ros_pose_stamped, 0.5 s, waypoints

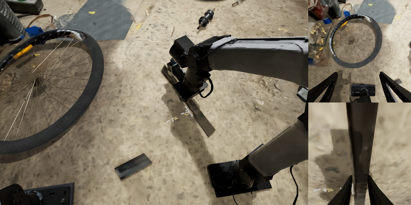R 282 -192 18, 1 -5 -100, 42 -91 5, 35. L 270 354 311, 47 -1 -88, 1 -100 2, 95. Camera 45 -5 546, 39 -11 -91, -14 -99 6
right_pose: {position: {x: 0.2822, y: -0.1923, z: 0.0176}, orientation: {x: 0.977, y: 0.214, z: -0.001, w: 0.027}}
right_gripper: {position: 0.0355}
left_pose: {position: {x: 0.2696, y: 0.3544, z: 0.3108}, orientation: {x: 0.970, y: 0.007, z: 0.242, w: 0.006}}
left_gripper: {position: 0.0946}

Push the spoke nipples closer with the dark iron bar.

right_pose: {position: {x: 0.2442, y: -0.1257, z: 0.0117}, orientation: {x: 0.948, y: 0.319, z: -0.004, w: 0.004}}
right_gripper: {position: 0.0346}
left_pose: {position: {x: 0.2695, y: 0.3543, z: 0.3108}, orientation: {x: 0.970, y: 0.007, z: 0.242, w: 0.007}}
